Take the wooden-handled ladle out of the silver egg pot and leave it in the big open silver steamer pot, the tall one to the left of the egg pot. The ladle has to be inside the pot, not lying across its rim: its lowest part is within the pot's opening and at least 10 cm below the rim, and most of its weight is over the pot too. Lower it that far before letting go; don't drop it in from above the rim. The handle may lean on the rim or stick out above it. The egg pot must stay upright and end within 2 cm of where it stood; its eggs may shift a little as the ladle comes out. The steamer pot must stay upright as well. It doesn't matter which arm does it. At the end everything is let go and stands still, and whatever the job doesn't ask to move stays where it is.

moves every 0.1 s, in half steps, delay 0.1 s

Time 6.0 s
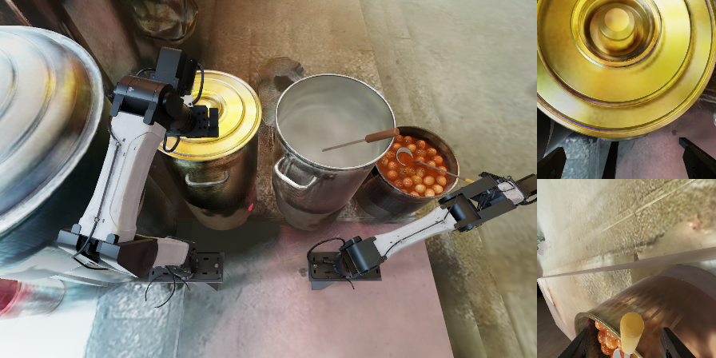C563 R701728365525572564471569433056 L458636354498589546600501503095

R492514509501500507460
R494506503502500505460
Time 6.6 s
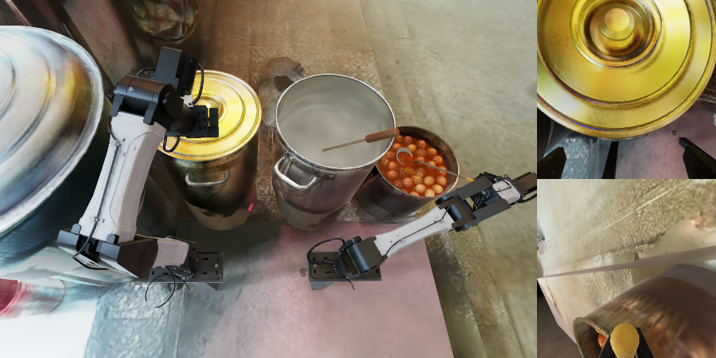C563 R700729367524573564470569434014 L458636354498589546600501503095

R494504499500500504488
R492484498
R492464498
R487422495
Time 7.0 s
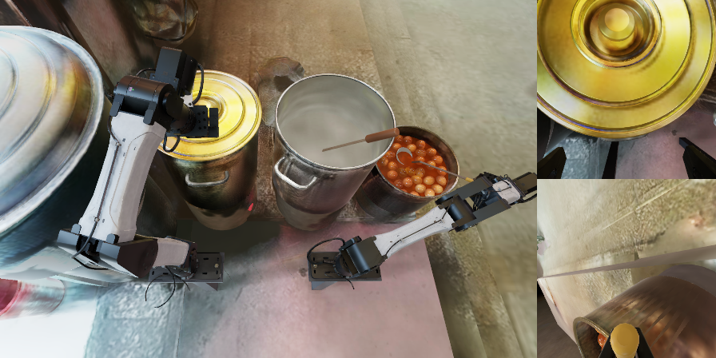C563 R700730367523573564469568434014 L458636354498589546600501503095

R484378491
R477334487
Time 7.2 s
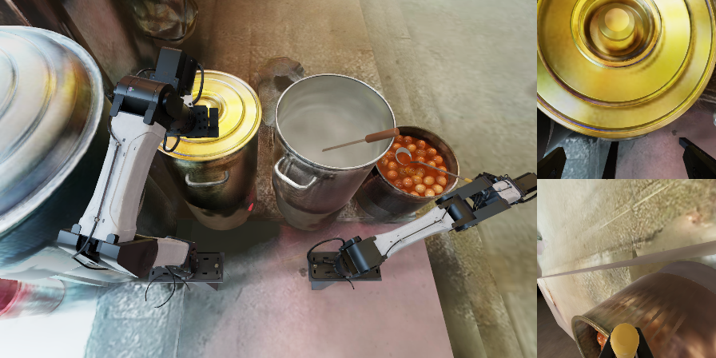C563 R698729366520575563466565432014 L458636354498589546600501503095

R488344493504498493490
R484334491506498490490
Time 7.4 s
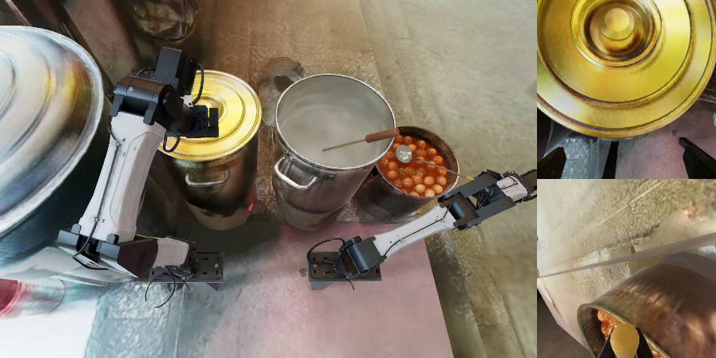C563 R697718365521575563467566432014 L458636354498589546600501503095

R471344482506498494490
R449350472
